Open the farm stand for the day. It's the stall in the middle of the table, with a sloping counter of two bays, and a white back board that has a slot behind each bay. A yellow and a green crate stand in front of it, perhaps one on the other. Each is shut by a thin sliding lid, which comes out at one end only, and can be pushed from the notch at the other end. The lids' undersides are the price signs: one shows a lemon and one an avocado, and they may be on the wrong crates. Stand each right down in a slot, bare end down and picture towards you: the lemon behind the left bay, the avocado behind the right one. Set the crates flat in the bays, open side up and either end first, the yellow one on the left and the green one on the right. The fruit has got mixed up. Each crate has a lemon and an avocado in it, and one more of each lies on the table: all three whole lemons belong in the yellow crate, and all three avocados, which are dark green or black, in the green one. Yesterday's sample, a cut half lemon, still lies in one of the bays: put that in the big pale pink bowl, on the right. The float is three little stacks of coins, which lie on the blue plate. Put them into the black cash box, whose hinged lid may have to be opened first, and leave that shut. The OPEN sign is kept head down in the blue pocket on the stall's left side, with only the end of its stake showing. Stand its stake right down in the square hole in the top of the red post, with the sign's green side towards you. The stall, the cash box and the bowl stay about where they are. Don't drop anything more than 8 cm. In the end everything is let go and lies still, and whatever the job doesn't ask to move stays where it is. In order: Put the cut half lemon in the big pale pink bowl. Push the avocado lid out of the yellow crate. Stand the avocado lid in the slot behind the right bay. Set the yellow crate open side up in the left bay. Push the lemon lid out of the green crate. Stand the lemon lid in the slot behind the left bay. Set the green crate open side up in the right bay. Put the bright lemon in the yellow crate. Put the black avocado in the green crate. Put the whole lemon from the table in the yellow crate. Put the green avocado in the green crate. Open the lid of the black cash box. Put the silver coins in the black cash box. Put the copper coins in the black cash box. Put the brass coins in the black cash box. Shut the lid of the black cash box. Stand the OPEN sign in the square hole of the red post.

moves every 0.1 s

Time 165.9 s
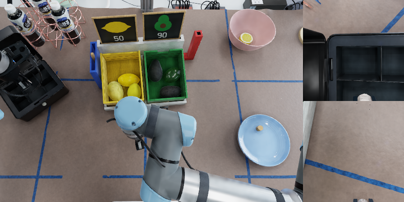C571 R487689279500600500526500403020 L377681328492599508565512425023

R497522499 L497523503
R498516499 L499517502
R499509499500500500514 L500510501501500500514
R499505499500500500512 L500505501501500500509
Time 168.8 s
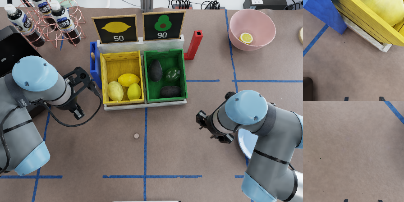C571 R556682281500600500576500435048 L435675299496600504566506425048

R628492503500469500500 L613506441498500497500
R628493503500469500500 L613507442498500497500
R621493502500471500500 L606510445498500498500
R615493502500473500500 L600511448497500498500
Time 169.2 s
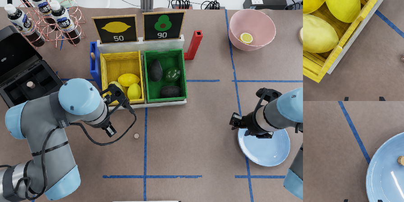C571 R582681282500600500589500454048 L459676287498600502566503425048

R595494501500477500500 L582511457498500498500
R577494500500482500500 L566511464
R552496499500488500500 L544508476
R533497499500493500500 L527505485
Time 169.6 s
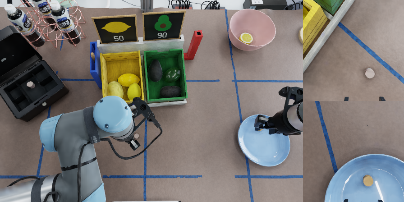C571 R605679283500600500596500472048 L479679276499600501565501424048

R519499499500496500500 L515503492
R511499499 L507501497
R506499500 L503501499
R504500500
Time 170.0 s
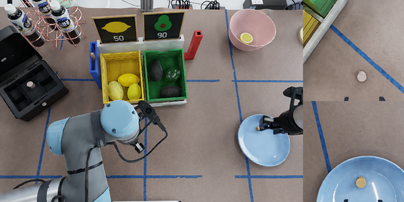C571 R608679282500600500597500474048 L482680274499600500566501424048

R503500500
R503500500 L498499502
R503500500 L498499502
R503500500 L498499502
R502500499 L498499502
R502500499 L498499502
L498499502
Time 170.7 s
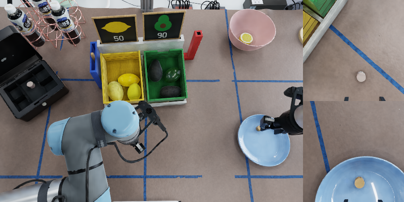C571 R609679282500600500597500474048 L482680274499600501566501424048

L498499502
L498500501
hold
hold
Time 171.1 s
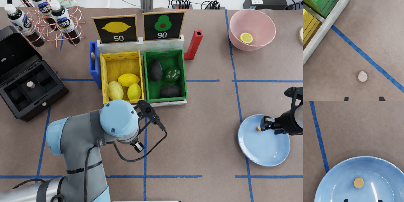C571 R609679282500600500597500474048 L482680275500600501566501425048

hold
hold
hold
R499503503500500500488 L504503502499500500488
R500508506500500500488 L507507504499500500488
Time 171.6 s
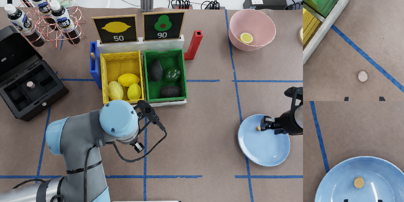C571 R609679282500600500597500474048 L482680275500600501566501425048

R500517510500500500488 L511516508499500500488
R501525514 L515523511
R501532514500500500494 L515530511500500500495
R501537513 L514535511
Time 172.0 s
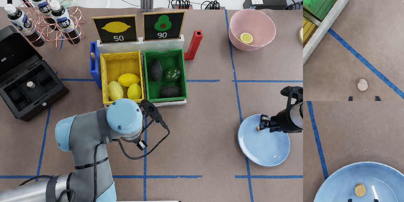C571 R609684285500600500597500474036 L485685277499600500566500425036

R500535510 L511534508
R500532507 L508532506
R500524504 L505525503
R500518502 L503518501
